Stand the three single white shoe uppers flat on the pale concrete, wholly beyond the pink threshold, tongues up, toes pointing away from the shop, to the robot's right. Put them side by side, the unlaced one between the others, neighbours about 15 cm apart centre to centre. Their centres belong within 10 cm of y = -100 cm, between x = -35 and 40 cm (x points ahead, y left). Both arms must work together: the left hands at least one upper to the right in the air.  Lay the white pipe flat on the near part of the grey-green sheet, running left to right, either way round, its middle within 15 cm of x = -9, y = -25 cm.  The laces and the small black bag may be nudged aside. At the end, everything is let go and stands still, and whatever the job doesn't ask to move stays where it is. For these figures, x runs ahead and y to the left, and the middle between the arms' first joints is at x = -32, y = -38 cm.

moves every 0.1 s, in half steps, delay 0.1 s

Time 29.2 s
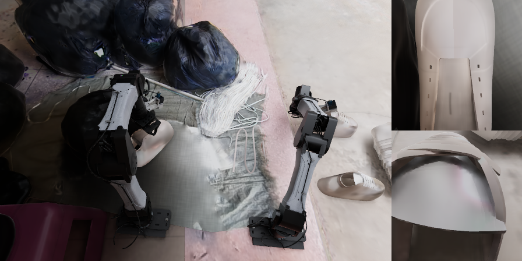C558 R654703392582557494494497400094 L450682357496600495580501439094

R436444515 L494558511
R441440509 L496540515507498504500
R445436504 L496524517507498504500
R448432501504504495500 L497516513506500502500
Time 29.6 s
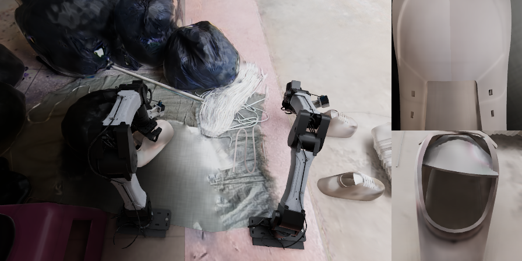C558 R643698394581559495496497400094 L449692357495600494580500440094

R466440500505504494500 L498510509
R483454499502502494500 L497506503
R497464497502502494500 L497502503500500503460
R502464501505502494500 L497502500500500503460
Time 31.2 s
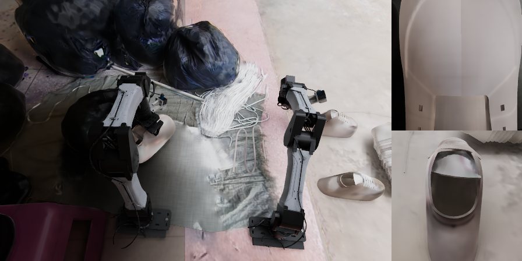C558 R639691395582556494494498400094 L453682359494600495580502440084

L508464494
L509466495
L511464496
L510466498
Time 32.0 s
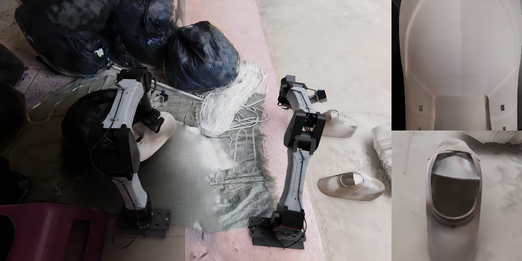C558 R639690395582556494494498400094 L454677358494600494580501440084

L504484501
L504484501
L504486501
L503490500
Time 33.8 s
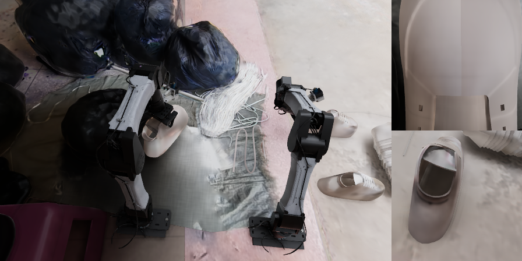C558 R625682384580560501517479404094 L471671361502600500585498448084

R434500454474456510500 L588504516498472480490
R434502454478454508500 L589504521498472480490
R434502454479454506500 L591504525501474480490
R434500454482452503500 L592506529501474480490
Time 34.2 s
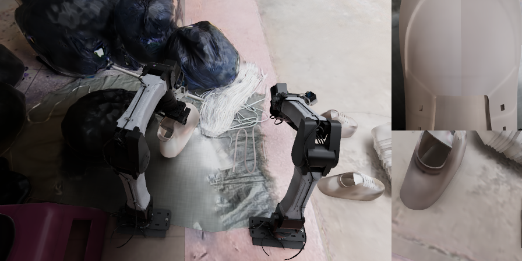C558 R616680375578563508534468412094 L483670362509600499589492456084

R435500457484450500500 L592508527501474480490
R433502455487450494500 L592508529501474480490
R433502458488452490500 L592508529501474480490
R431502461491454485500 L594508533501474480490
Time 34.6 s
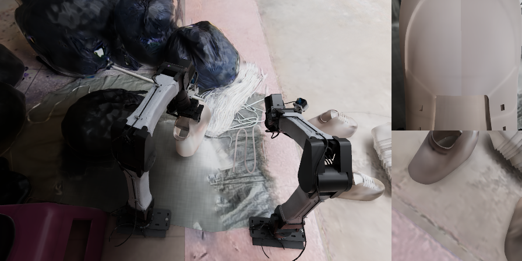C558 R605678364575563521554461425094 L497670364516599501593485466084

R432502460491456482500 L594510533501474480490
R435500457495458478500 L595512532499474479490
R439498455498460475500 L594514531499474479490
R439500455499460473500 L595512532501474480490
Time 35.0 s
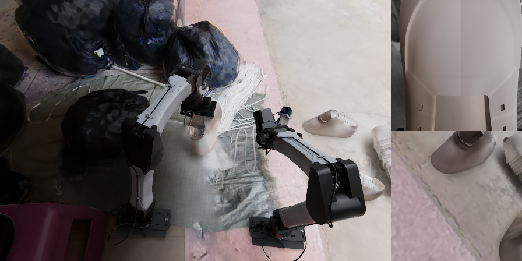C558 R591677354571558539568453444094 L513671367524597503595478477084

R439500455502460473500 L596512535501474480490
R438500456504458473500 L597512536501476480490
R435502457508458475500 L597512536501476480490
R431502464511456478500 L596514535501476480490
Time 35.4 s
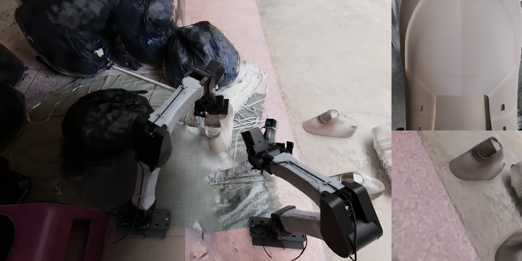C558 R579678345565550557575446462094 L527672370530595505595471488084

R427504469512456482500 L595514532501476480490
R426506480513456487500 L595512532501476480490
R421508489515456494500 L594512533501476480490
R418506508514460501500 L575510531504480483490
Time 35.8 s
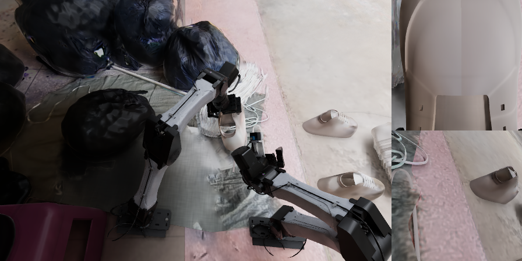C558 R566678339550543575579443480094 L540673372536593508593464498084

R415504521513462506500 L555510527503484487490
R416500542511466512500 L532508524503490490490
R414502554509464515500 L522506523505494494490
R421502567507466516500 L512508523504496495490
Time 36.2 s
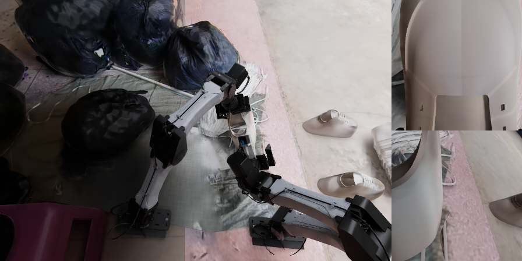C558 R556678342538540584583445489094 L546673373539592509592461503084

R430496572509468518500 L511508522505498497490
R446490562510474516500 L512510520505498497490
R452480559511476515500 L510510519
R457476555513478513500 L509510518
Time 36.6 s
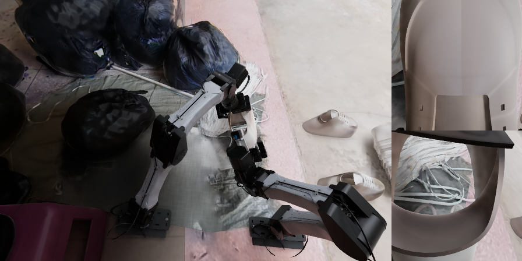C558 R550679349527541587586448498094 L547673374540591510591460503084

R464478553512480510500 L505510512
R468484546511482509500 L501506508
R470486533511484509500 L499502504
R473484530511486509500
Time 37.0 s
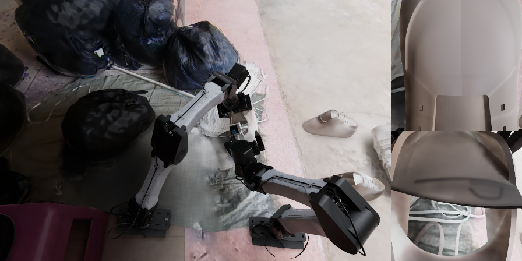C558 R547678355520539590587451502094 L549674375541590512591458503084

R479486529511488506500 L497502500
R480488530511490506500 L497502500
R481488529509490505500 L497502500
R483486527509490505500 L497502500
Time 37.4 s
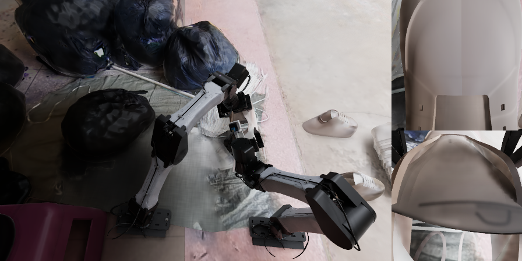C558 R546677358518538591587451503094 L549674376541590512591458503084

R484486526509490505500 L498502499
R485488521508492506500
R483492517506492505500
R484492513506492505500
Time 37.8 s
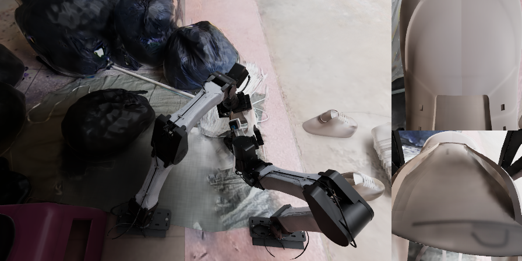C558 R546676360517537592588452503094 L548674376541590512591458503084

R485494511506492505500
R485496511506494505500
R487496510506494505500
R490496510505494504500
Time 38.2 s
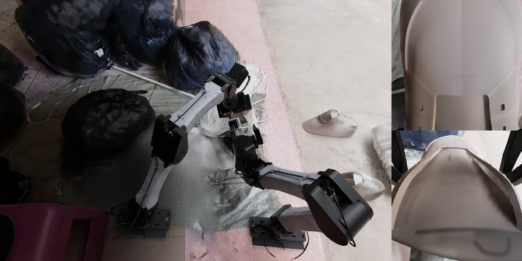C558 R545676361515536592588453504094 L548674376541590512591458503084

R493494505505496504500
R496496502
hold
R498504499
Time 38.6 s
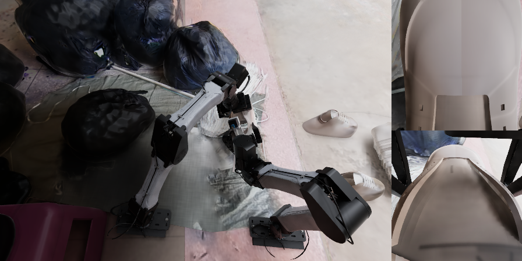C558 R544675362513534593589454504094 L548674376541591512591459503084

R501506498
R503506497
R503504497
R503504497
R503504497
R501504498
R503504497
R501504498498500499460
R501504498498500499460
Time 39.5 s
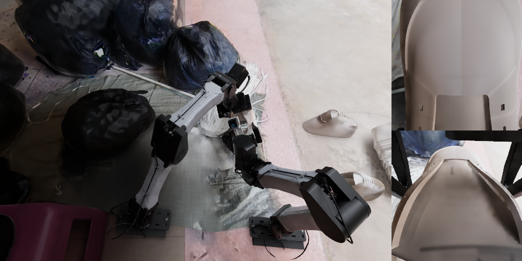C558 R544675362513534593589454504088 L548674376541591512591459503084

R501504498498500499469
R501504498498500499469
R501504498498500499469
R501504498 L500500500500500500514
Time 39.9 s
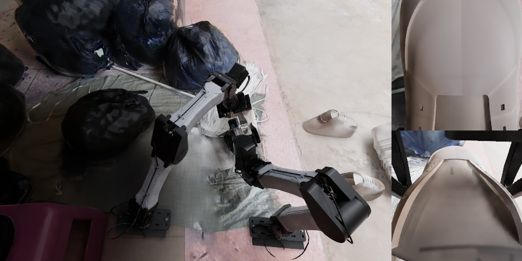C558 R544675362513534593589454504082 L548674376541591512591459503084

R501504498 L500500500500500500511
R501504498 L500500500500500500510
R499496502
R497490503
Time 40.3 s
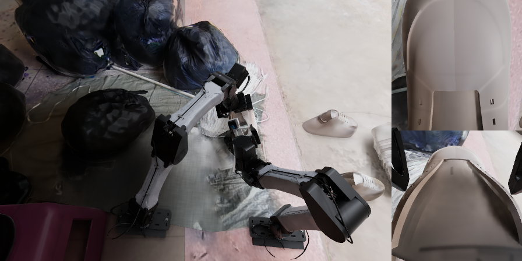C558 R545677361513536592588453506082 L548674376541591512591459503094

R497490503
R497490503 L487474494
R499490504 L473446488503498500500
R499490504 L461422484
R499490504 L463424488
